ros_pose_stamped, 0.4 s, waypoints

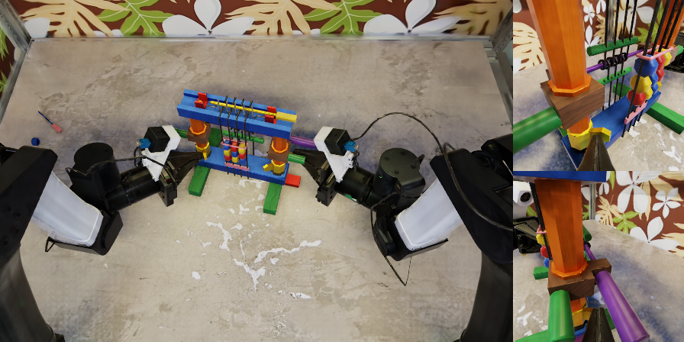R 368 -73 86, 57 81 -13, 82 -57 3, 0. L 371 117 72, 56 -80 -20, -82 -58 1, 0. Camera -6 -5 720, 48 1 -88, 1 -100 -1
right_pose: {position: {x: 0.3683, y: -0.0730, z: 0.0856}, orientation: {x: -0.662, y: -0.358, z: -0.589, w: 0.295}}
right_gripper: {position: 0.0000}
left_pose: {position: {x: 0.3713, y: 0.1167, z: 0.0722}, orientation: {x: 0.688, y: -0.354, z: 0.561, w: 0.295}}
left_gripper: {position: 0.0000}

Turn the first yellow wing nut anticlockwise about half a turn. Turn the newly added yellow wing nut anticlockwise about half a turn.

right_pose: {position: {x: 0.3577, y: -0.0683, z: 0.0712}, orientation: {x: -0.667, y: -0.374, z: -0.564, w: 0.312}}
left_pose: {position: {x: 0.3713, y: 0.1168, z: 0.0722}, orientation: {x: 0.688, y: -0.353, z: 0.562, w: 0.294}}
